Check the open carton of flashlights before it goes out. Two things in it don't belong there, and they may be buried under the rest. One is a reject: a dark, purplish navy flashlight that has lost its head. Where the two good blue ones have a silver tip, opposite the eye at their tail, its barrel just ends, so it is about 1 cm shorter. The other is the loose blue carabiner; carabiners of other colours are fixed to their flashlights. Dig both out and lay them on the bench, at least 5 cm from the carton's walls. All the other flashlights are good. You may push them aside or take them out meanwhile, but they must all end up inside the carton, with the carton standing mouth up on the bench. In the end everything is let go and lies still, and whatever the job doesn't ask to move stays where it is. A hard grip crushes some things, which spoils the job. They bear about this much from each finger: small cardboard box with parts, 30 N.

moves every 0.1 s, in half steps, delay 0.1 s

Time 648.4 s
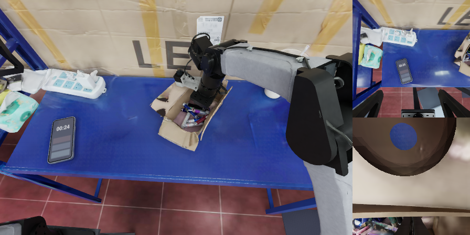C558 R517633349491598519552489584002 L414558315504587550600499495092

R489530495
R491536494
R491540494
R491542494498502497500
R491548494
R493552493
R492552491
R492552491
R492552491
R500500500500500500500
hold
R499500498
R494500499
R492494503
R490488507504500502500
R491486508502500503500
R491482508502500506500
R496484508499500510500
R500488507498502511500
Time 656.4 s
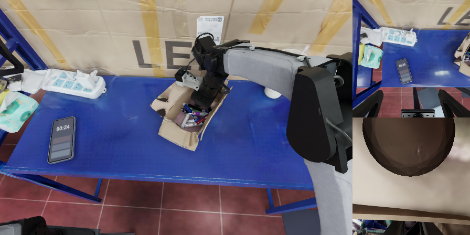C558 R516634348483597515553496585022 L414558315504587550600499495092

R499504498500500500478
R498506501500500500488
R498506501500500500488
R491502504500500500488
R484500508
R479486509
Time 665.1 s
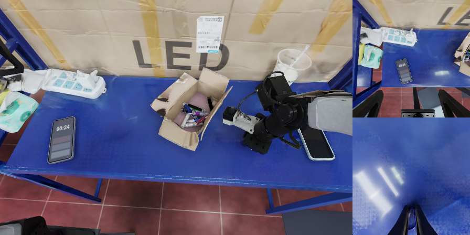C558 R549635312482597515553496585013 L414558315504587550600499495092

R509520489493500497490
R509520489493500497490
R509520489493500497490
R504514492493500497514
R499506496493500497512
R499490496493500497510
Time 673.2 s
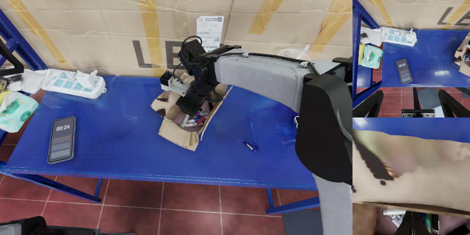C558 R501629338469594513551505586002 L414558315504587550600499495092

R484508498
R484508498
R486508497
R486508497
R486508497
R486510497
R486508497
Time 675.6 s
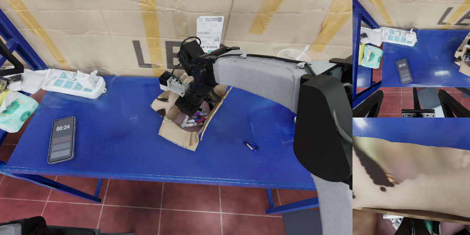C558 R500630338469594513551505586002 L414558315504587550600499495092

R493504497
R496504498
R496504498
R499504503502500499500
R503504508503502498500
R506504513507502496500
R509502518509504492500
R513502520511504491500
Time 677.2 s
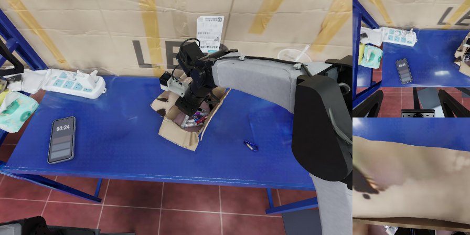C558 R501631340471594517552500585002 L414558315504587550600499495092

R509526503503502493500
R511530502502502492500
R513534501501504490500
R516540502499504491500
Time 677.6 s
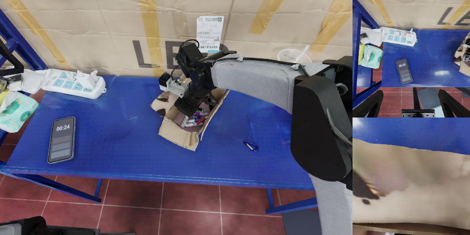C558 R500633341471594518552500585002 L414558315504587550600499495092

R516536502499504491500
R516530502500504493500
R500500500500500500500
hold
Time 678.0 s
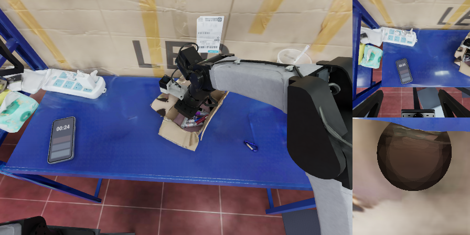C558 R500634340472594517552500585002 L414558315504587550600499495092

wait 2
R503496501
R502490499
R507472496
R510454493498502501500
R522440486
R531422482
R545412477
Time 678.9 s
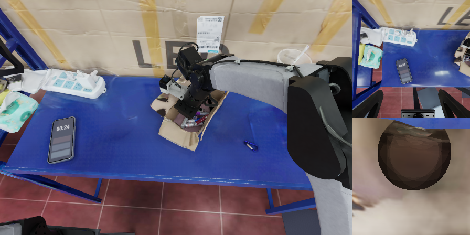C558 R501634339472595516552501585002 L414558315504587550600499495092

R548408475
R547424480
R542442484
R530458487
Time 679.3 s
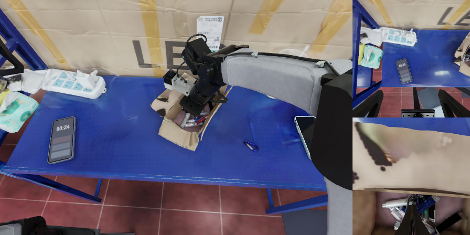C558 R505626337471594517553501585002 L414558315504587550600499495092

R521464488
R516462492
R517462493
R516462494
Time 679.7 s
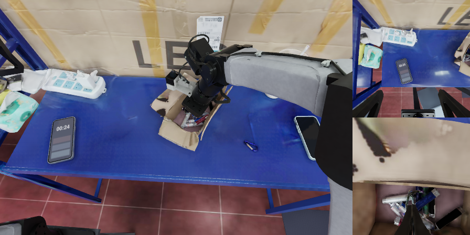C558 R506626336472595516553501585002 L414558315504587550600499495092

R516462494
R516460494
R516462494
R516460494
R516460494
R516462494
R516460494
R516462494
R516460494
R516462494
R516462494
R516462494
R516462494
R517462493
R515464497
R512468497
R512472497
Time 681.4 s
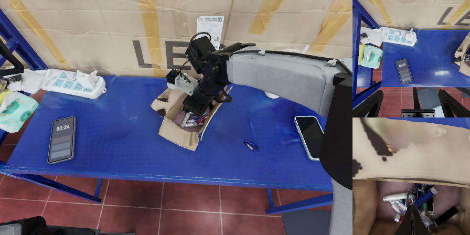C558 R507625336472594516553501585002 L414558315504587550600499495092

R511472495
R509472496
R511472498
R507474500507498500523
R506476501511498498523
R498480508523498492512
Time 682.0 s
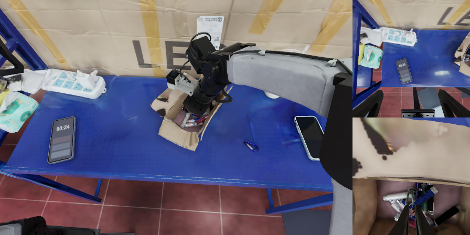C558 R507625336472595516553501585018 L414558315504587550600499495092

R492480520536498486500
R483478533547498483500
R473476539552498484500
R477476544548500489500
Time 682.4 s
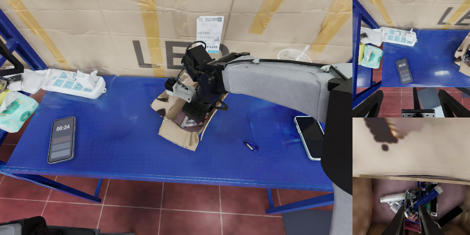C558 R506628335478595522551492586024 L414558315504587550600499495092

R485480549540502492500
R491486544530504494500
R494494538522502497500
R495500528517502496500
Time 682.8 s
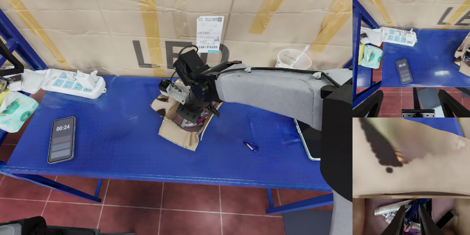C558 R504628339480591536550478584024 L414558315504587550600499495092

R494510521512500497500
R497518517509500496500
R498524516508500494500
R499526513508500494500
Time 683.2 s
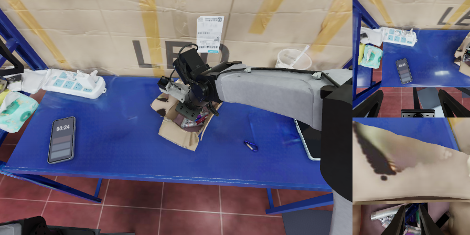C558 R503628340479590538550477583024 L414558315504587550600499495092

R501528512506500494500
R502522511506502494500
R501518512506502494500
R502518511506502494500
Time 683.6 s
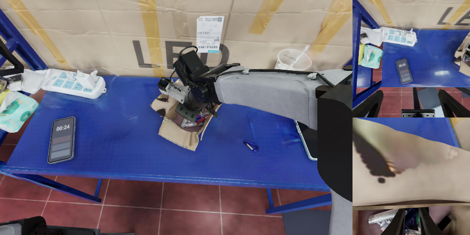C558 R503629340479590538550476583024 L414558315504587550600499495092

R502518511506502494500
R501518509506502494500
R501518509506502494500
R501518509506502494500
R501518509506502494500
R501518509506502494500
R502518506504500495500
R503516501
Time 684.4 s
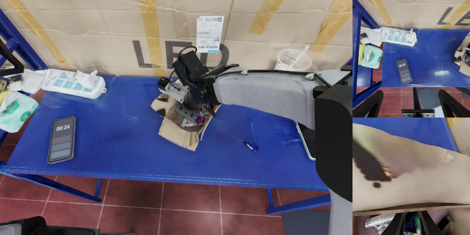C558 R503629342480589541551473582024 L414558315504587550600499495092

R505516497
R506516494
R506516494
R506516494
R506516494
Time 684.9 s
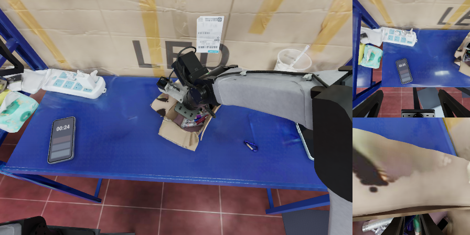C558 R502629342480589542551472582024 L414558315504587550600499495092

R506516494
R506510494
R504504495
R509498496496502493500
R514492500498504489500
R527494501499506484500
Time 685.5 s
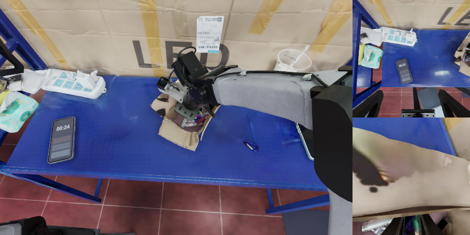C558 R502629343481588542550472582024 L414558315504587550600499495092

R540494502500510478500
R545492503502512477500
R547492502501512476500
R536480500499508481500
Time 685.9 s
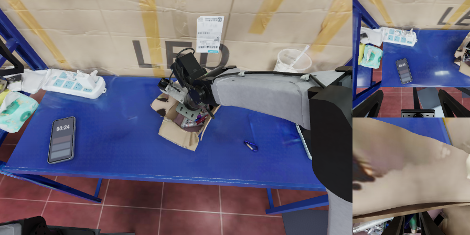C558 R506629344489588545550466579024 L414558315504587550600499495092

R528470498497508485500
R511462495495502496500
R496454493494498506500
R480460492496494515500
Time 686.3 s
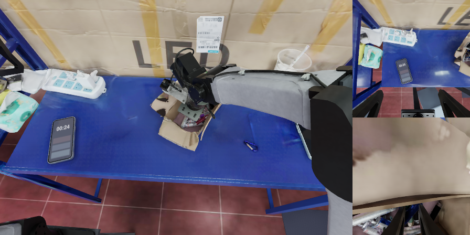C558 R508629343494589544550464579024 L414558315504587550600499495092

R468462492494492521500
R463464491494492523500
R464472490494492523500
R467478491494492521500
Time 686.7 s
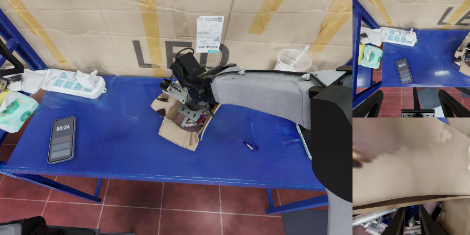C558 R507629343492590544550466580024 L414558315504587550600499495092

R473484492496494519500
R476488492497494517500
R480494492496494515500
R483500489494496513500
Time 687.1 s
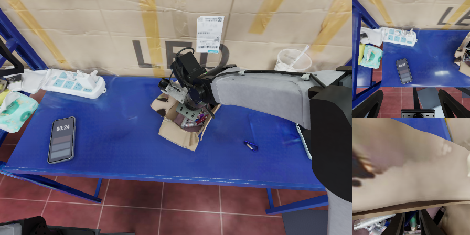C558 R505629343488589544550467580024 L414558315504587550600499495092

R485498488493496512500
R489498488492496510500
R491498487491496508500
R490498485491496508500
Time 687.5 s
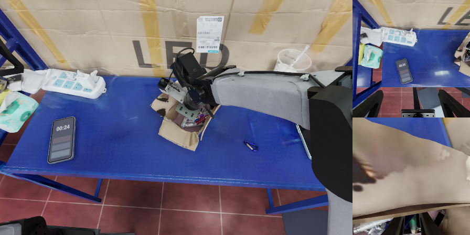C558 R505629343486588545550467580024 L414558315504587550600499495092

R491498487491496508500
R491498487491496508500
R490498485491496508500
R490498485491496508500
R490498485491496508500
R491498487491496508500
R490498485491496508500
R491498487493496507500
R491498487493496507500
R498498489493498504500
R503496493495498503500
R516494502497500499500
R526492509499502496500
R533492514
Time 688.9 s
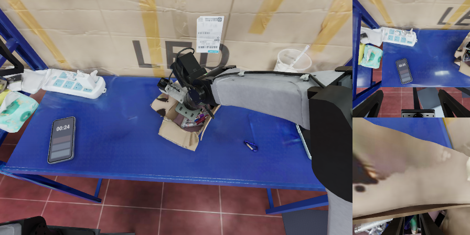C558 R504629343486588544550468581024 L414558315504587550600499495092

R542490520500502493500
R551490526500504493500
R555488528500504493500
R546486522501504494500
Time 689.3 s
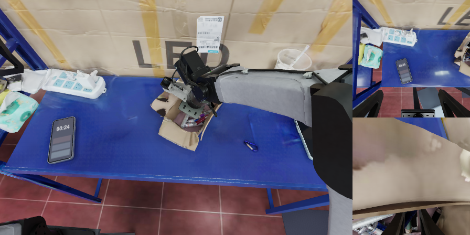C558 R508629346487589545549466581024 L414558315504587550600499495092

R537482516
R528462505
R521442498
R514424488500502500500
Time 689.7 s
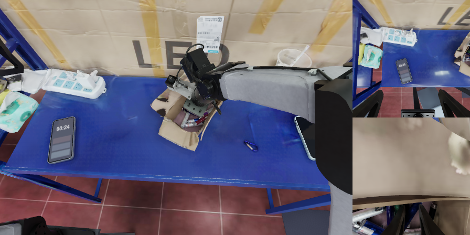C558 R511630346489589543548466581024 L414558315504587550600499495092

R508402483501502504500
R501398476501500509500
R497398478503500512500
R489402483508500516500
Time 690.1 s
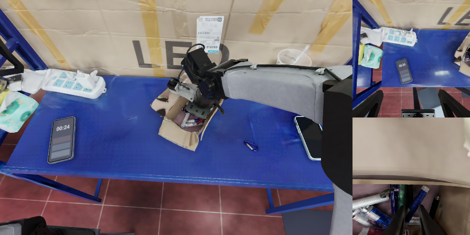C558 R513628342491592539547469583024 L414558315504587550600499495092

R485412481507500517500
R486422478506502516500
R485428481506502516500
R486428483506502516500
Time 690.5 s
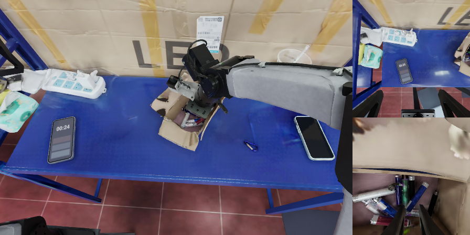C558 R512625340489592539547471583024 L414558315504587550600499495092

R486426483506502516500
R484424484508502516500
R484424487507502514500
R487426492509502513500
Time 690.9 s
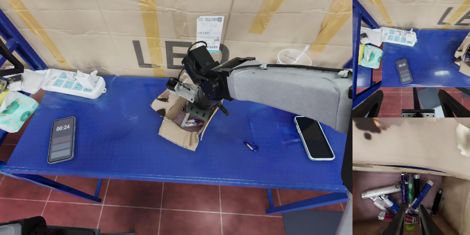C558 R512625338488592537548472584024 L414558315504587550600499495092

R489428498509502513500
R491428501509502513500
R491428501509502513500
R491428501509502513500
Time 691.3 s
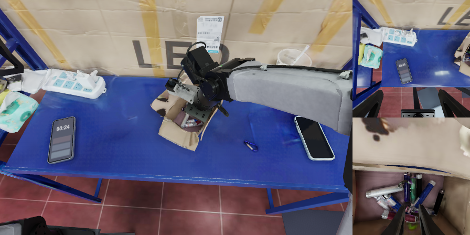C558 R511625337487592537547473584024 L414558315504587550600499495092

R493428500511502512500
R494428502511502512500
R494428502511504512500
R492428503511504512500
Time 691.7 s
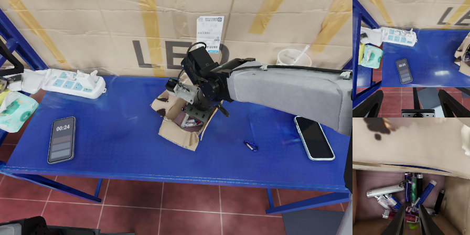C558 R511625337487592537547473584024 L414558315504587550600499495092

R492428503511504512500
R492428503511502512500
R492428503511502512500
R492428503511502512500
R492428503511502512500
R492428503511502512500
R492434503509502511500
R495450503507502507500
